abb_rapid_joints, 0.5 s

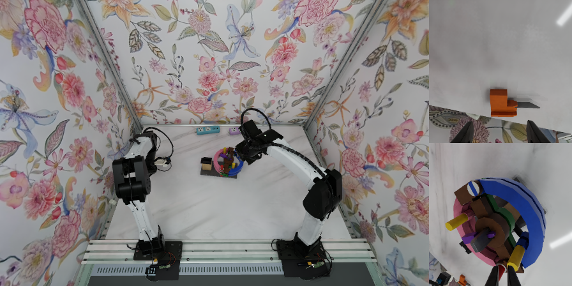R joints 33 105 99 -60 -3 85, 365 -60 185, 33 26 -91, -72 -56 -42, 8. L joints 9 116 90 -69 -20 72, 347 419 69, -13 33 -94, -90 -44 -3, 46. Camera -128 70 892, 63 -1 -77, -1 -100 0
T_ROB_R: MoveAbsJ [32.6,104.9,99.2,-59.6,-2.6,85.3], vmax, fine, tool0;
T_ROB_R: g_MoveTo 7.6;
T_ROB_L: MoveAbsJ [8.9,116.3,89.8,-69.1,-20.4,71.8], vmax, fine, tool0;
T_ROB_L: g_MoveTo 46.3;

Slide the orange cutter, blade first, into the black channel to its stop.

T_ROB_R: MoveAbsJ [32.4,105.0,99.5,-58.7,-2.6,85.2], vmax, fine, tool0;
T_ROB_R: g_MoveTo 8.4;
T_ROB_L: MoveAbsJ [10.0,119.9,90.1,-69.4,-27.5,72.2], vmax, fine, tool0;
T_ROB_L: g_MoveTo 45.4;
